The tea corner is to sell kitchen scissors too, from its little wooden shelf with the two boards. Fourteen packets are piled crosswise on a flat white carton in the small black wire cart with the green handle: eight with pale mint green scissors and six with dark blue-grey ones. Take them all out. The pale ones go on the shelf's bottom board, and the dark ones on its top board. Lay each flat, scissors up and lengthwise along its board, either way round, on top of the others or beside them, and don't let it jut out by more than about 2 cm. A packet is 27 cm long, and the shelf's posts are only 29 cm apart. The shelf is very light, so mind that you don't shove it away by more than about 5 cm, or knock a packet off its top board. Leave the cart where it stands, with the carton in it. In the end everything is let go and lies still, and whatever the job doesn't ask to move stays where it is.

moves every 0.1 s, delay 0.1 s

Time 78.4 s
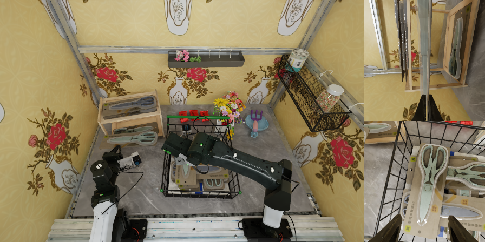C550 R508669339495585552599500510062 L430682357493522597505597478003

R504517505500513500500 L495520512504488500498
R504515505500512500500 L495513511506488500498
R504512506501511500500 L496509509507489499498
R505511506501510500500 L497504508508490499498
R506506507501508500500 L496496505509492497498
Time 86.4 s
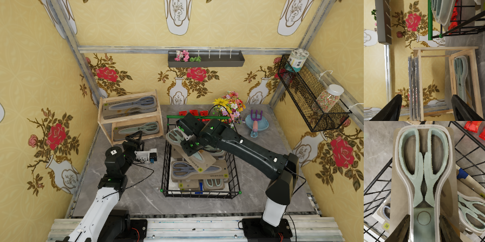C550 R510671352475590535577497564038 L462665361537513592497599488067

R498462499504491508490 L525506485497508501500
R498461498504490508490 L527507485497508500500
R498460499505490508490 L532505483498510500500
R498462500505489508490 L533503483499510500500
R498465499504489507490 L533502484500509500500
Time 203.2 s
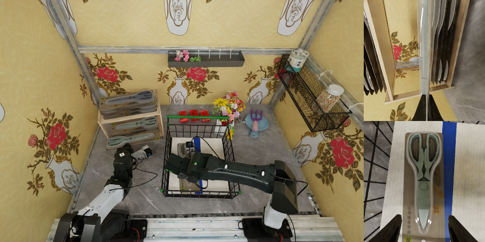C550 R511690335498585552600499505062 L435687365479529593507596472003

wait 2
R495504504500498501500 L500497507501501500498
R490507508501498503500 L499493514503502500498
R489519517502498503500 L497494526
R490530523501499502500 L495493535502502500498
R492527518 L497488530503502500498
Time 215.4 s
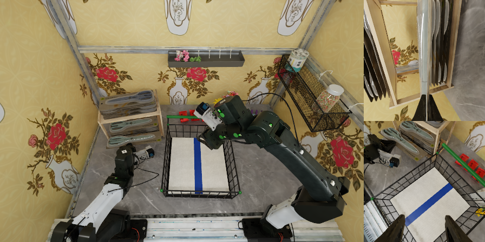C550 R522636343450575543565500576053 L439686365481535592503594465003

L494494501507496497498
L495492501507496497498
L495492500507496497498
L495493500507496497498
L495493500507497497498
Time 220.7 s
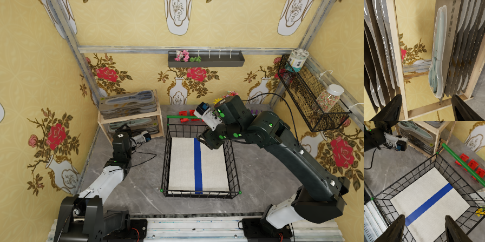C550 R522636343450575543565500576053 L434678379479533592508594468067

L501511498496500500500
L500507499
L500505499
L500504500
L500502500
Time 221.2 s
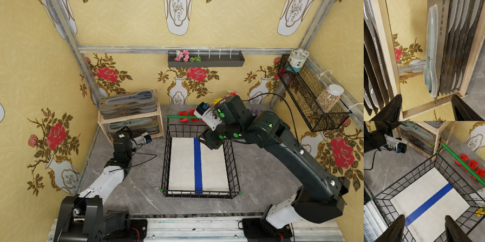C550 R522636343450575543565500576053 L434680378479536591508593465067

hold
hold
hold
hold
hold
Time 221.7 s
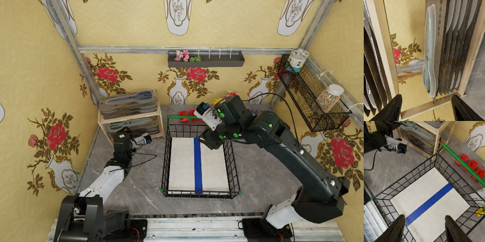C550 R522636343450575543565500576053 L434681378479536591508593464067

hold
hold
hold
hold
hold
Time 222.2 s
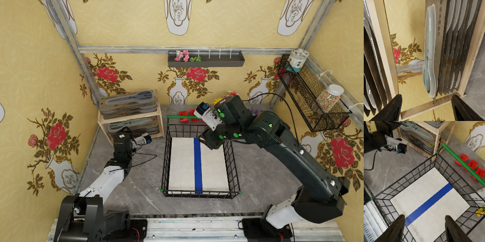C550 R522636343450575543565500576053 L434681378479537591508593464067

hold
hold
hold
hold
hold
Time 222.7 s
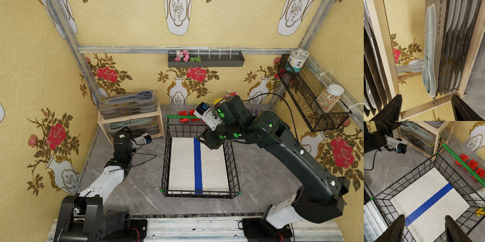C550 R522636343450575543565500576053 L434681378479537591508593464067

done
